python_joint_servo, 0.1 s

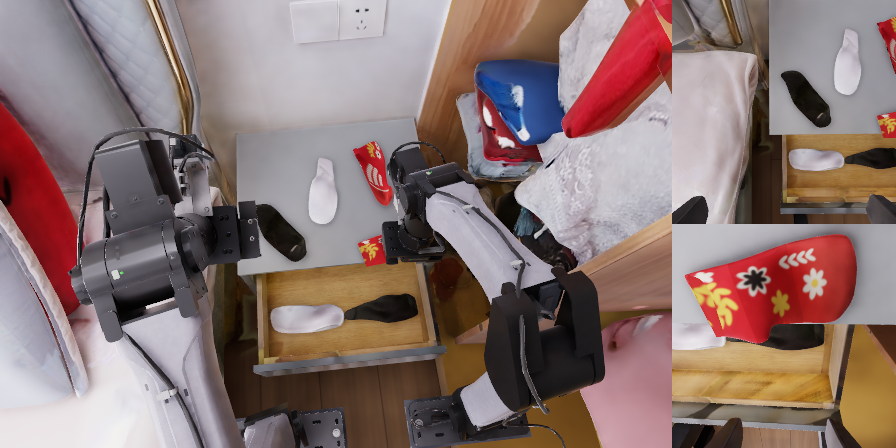R joints 11 98 71 -65 -4 13, 283 -86 85, -7 7 -99, -4 -100 -7, 48. L joints 13 76 100 -83 7 12, 276 205 326, 50 1 -86, 0 -100 -1, 92. Camera 44 54 844, 39 -2 -92, -10 -99 -2
right.servo_j([0.195, 1.719, 1.247, -1.142, -0.072, 0.227])
right.gripper.move(0.048)
left.servo_j([0.224, 1.325, 1.739, -1.456, 0.119, 0.203])
left.gripper.move(0.092)

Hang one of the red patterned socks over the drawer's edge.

right.servo_j([0.144, 1.831, 1.331, -1.101, -0.170, 0.888])
right.gripper.move(0.068)
